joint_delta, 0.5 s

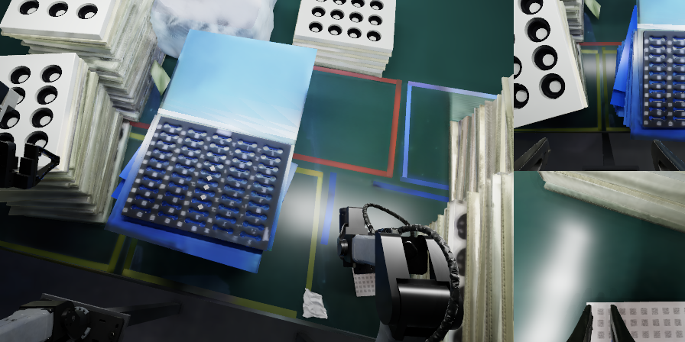R joints 9 131 50 -6 35 82, 319 -357 26, 15 -56 -81, -96 -27 1, 19. L joints 13 77 99 -84 7 12, 275 354 455, 47 -2 -88, -1 -100 2, 93. Camera 152 -64 943, 35 8 -93, 22 -97 0

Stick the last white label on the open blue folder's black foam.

R503516504510500501501
